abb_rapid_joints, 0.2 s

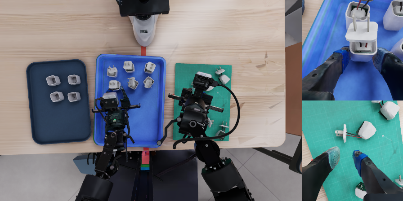R joints 11 17 -27 84 10 -44 -64, 303 -179 77, 38 -29 -88, -31 -93 17, 22. L joints -1 -2 22 55 -18 20 -8, 329 100 26, 85 5 -52, 8 -100 3, 31. Camera 298 -14 724, -3 -2 -100, -4 -100 2
T_ROB_R: MoveAbsJ [11.2,16.8,-27.4,83.8,10.3,-44.2,-64.4], vmax, fine, tool0;
T_ROB_R: g_MoveTo 22.0;
T_ROB_L: MoveAbsJ [-0.8,-2.2,22.3,54.6,-18.5,20.0,-8.3], vmax, fine, tool0;
T_ROB_L: g_MoveTo 31.0;

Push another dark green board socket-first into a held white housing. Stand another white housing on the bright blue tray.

T_ROB_R: MoveAbsJ [12.2,15.6,-26.1,82.4,9.8,-44.2,-64.9], vmax, fine, tool0;
T_ROB_R: g_MoveTo 20.5;
T_ROB_L: MoveAbsJ [-1.3,-2.4,22.4,53.4,-18.3,20.0,-8.7], vmax, fine, tool0;
T_ROB_L: g_MoveTo 0.0;
